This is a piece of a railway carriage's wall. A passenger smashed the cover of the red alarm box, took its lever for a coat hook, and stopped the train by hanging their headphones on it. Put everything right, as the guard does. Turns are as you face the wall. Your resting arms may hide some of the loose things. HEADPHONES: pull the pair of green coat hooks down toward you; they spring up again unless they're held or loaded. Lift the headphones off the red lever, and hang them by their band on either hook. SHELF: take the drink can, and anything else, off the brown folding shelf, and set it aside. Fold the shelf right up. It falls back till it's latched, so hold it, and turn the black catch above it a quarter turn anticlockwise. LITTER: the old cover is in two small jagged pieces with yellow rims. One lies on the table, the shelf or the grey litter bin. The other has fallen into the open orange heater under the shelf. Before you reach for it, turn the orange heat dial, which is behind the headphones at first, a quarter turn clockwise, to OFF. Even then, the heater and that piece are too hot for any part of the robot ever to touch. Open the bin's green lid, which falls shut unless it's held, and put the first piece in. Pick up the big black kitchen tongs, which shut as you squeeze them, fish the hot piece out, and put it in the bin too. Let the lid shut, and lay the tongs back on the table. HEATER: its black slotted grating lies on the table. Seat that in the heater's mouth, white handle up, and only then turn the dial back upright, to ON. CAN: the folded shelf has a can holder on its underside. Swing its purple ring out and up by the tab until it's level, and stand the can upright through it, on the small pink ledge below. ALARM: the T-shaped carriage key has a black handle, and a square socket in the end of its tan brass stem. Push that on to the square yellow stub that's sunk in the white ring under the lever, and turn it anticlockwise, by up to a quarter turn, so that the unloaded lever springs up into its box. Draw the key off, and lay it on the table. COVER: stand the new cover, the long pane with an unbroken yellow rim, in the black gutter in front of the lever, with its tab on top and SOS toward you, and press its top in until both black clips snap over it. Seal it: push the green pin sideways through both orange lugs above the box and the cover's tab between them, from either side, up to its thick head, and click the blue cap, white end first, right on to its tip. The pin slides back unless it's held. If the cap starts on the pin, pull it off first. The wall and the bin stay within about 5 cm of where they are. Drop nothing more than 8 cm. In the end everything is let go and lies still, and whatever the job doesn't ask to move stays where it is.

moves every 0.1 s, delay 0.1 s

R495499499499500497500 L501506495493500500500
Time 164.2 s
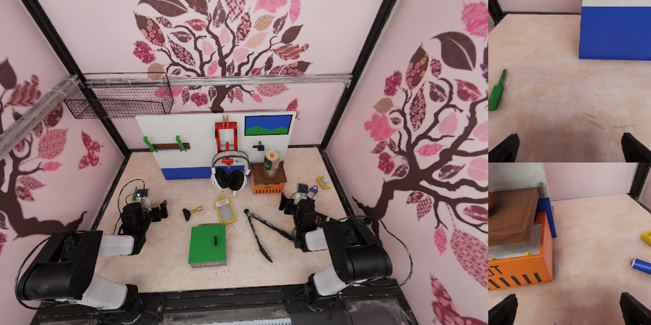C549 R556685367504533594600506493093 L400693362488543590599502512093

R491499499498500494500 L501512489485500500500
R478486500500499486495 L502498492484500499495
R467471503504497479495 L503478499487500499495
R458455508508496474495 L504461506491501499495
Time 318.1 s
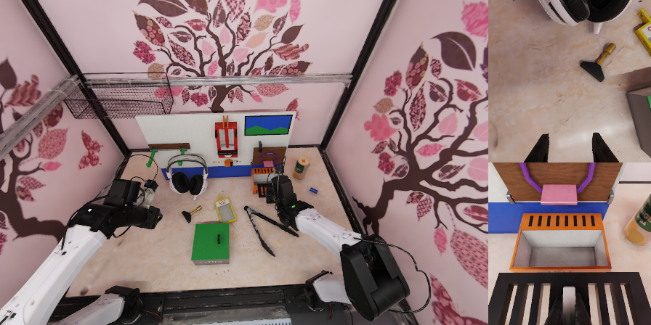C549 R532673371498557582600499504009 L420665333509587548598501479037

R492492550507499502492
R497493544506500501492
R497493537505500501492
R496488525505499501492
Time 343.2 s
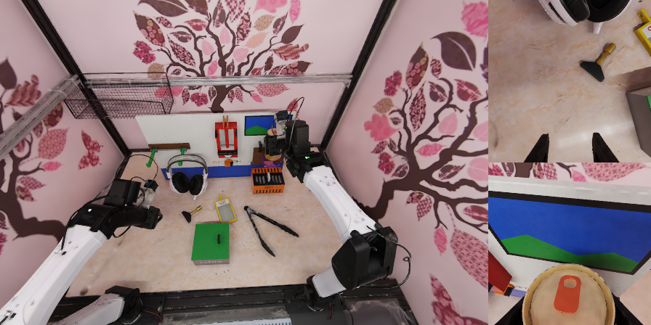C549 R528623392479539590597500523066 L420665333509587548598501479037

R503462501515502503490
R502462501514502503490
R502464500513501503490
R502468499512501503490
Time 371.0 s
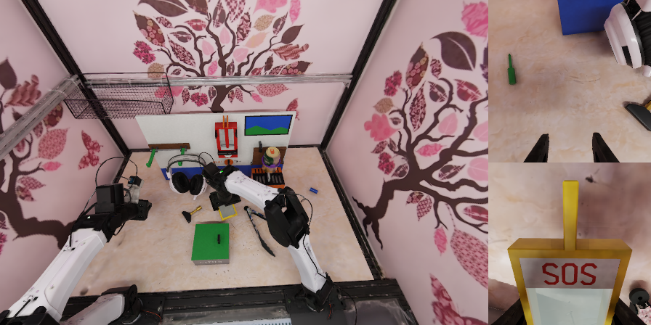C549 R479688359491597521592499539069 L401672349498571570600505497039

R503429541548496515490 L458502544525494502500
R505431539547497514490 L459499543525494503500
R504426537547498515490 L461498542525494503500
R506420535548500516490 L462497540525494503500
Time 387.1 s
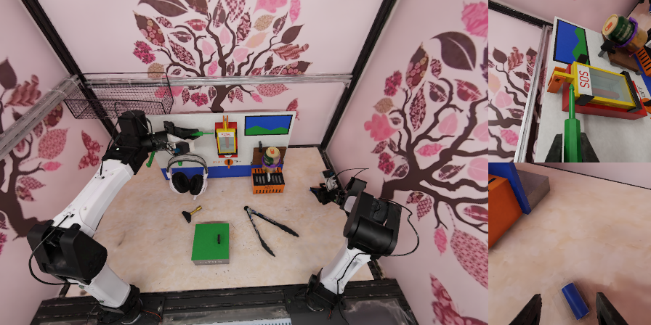C549 R586690380463551578590499543049 L461611382586517549503593464013

R500502499 L499495501
R500502499 L499498501
R499501499
R499502499
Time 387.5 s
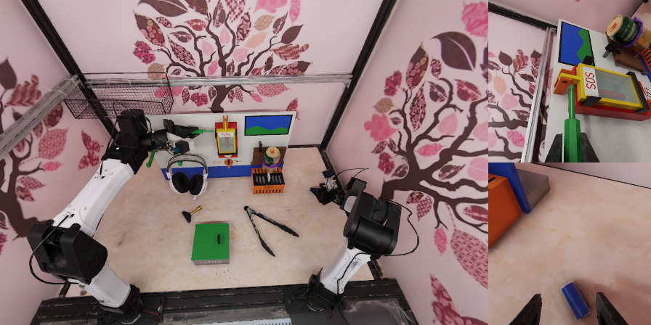C549 R586690380463551578590499543049 L462609382586514549503594467013

hold
hold
hold
hold
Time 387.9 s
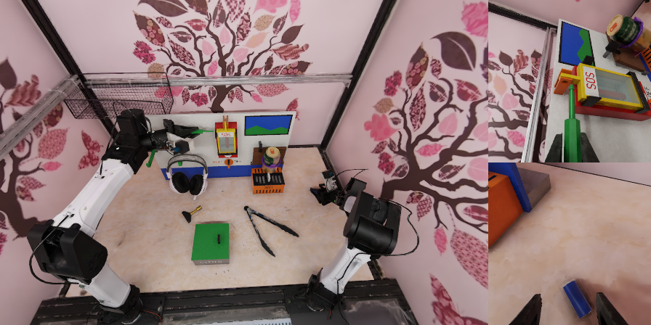C549 R586691380463552577590500543049 L462609382586514549503594467013

hold
hold
hold
R503503505502500498500
R504508511504500497500
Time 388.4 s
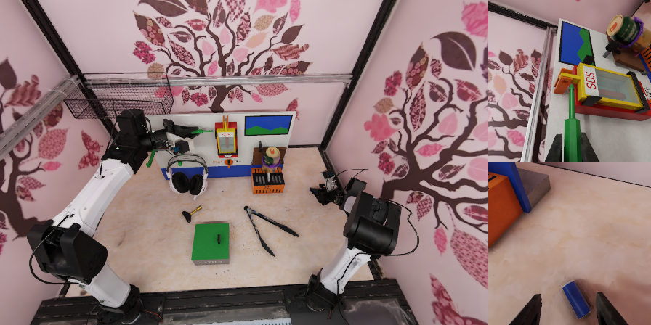C549 R586690380463551577590499543049 L462609382586514549503594467013

R504515512504500497500
R502516511503500498500
R501513510
R500509509
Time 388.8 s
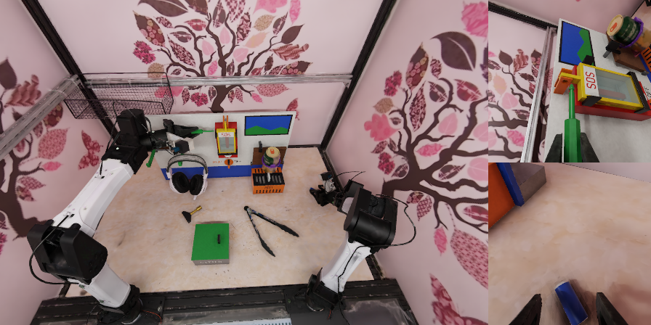C549 R587696382463550578590497544049 L462609382586514549503594467013

R501505507
R500504505500501500500
R500504504
R500506503498501501500
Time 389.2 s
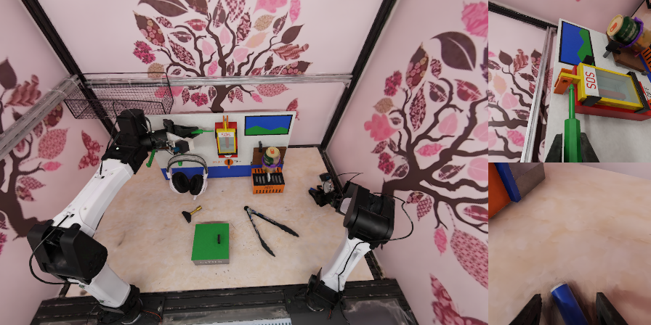C549 R587699383463550579590497544049 L462609382586514549503594467013

R500508503497501501500
R500509502497501501500
R500506503
R501503504
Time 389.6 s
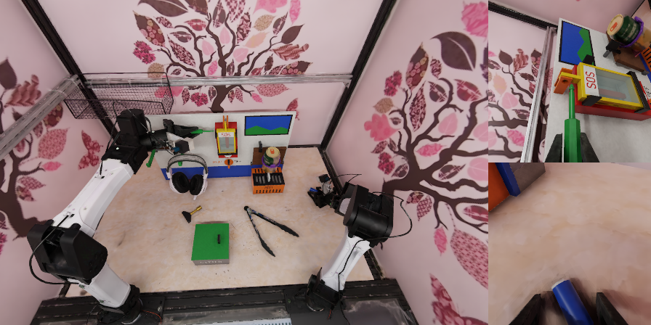C549 R586702383462551578590499544049 L461609383586514549503594467013

R501501504
R501501504
R501501504
R501501504
R501501504
R502501503
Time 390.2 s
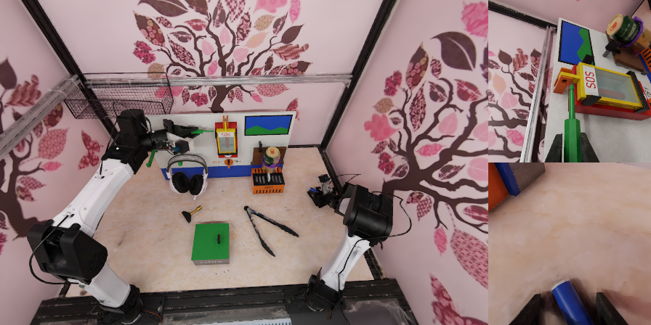C549 R586702383462551578590499544049 L461609383586515549503594466013

R502501501
hold
hold
hold
hold
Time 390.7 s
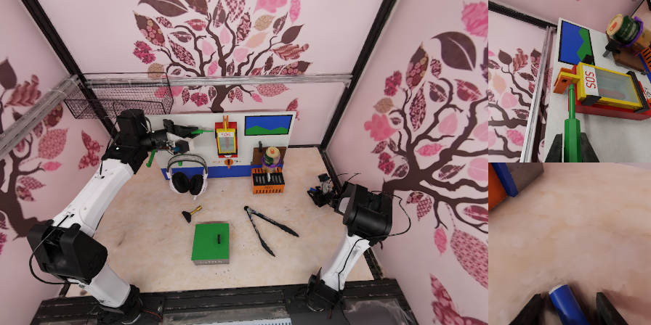C549 R586702384463551578590499544049 L461609383586515549503594466013

hold
R501501499499501500460
R501501499499501500460
R501501499499501500470
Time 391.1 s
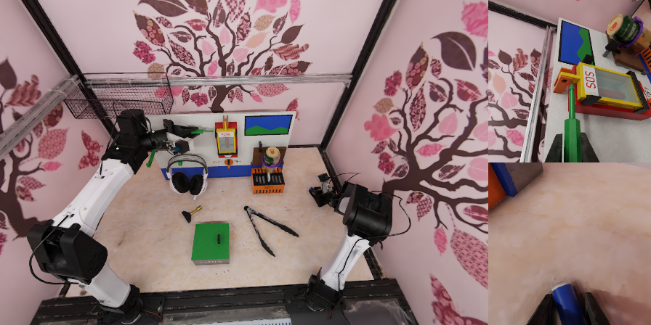C549 R586702384463551577590499544023 L461609383586515549503594466013

R500501499499500500484
R500501499499500500484
R500501499499500500484
hold
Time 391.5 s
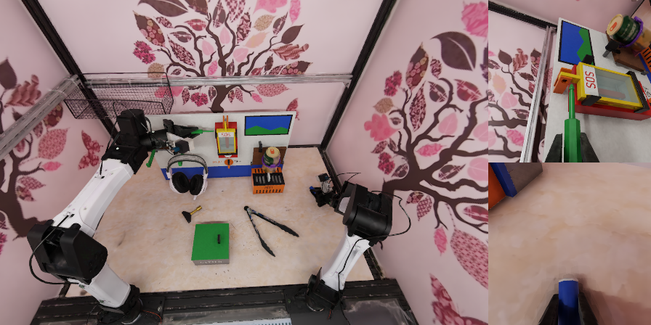C549 R586702384463551577590499544016 L461609383586515549503594466013

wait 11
R495496495497500501490
R489491492495500503490
R480474490494500503490
R471457490496498503490
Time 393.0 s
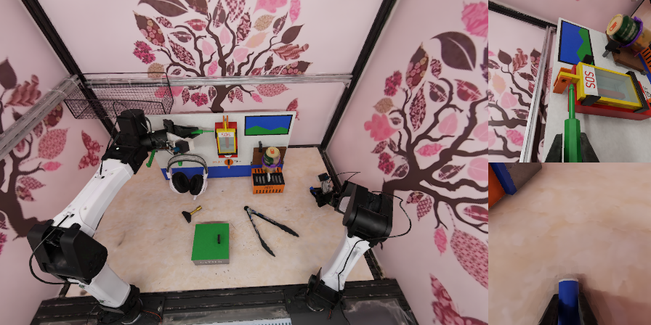C549 R586702383464555575591501542016 L461609383586515549503594466013

R464438490502494501490
R463426491508491498490
R462425487512487496490
R460429483513484494490
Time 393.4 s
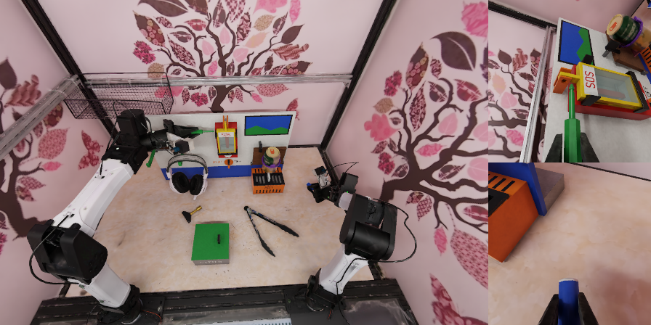C549 R577685380462557573589500546016 L461609383586515549503594466013

R458429483515481492490
R456426484517478492490
R454421489521476490490
R453415493525475489490
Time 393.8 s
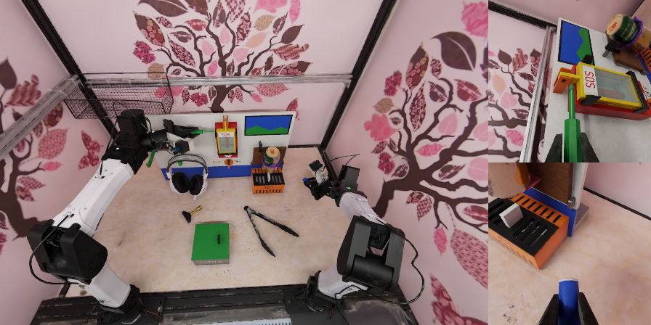C549 R566667373457554572581488558016 L461609383586515549503594466013

R449414495528474489490
R446414496529473488490
R448421498528475489490
R452428499527477490490
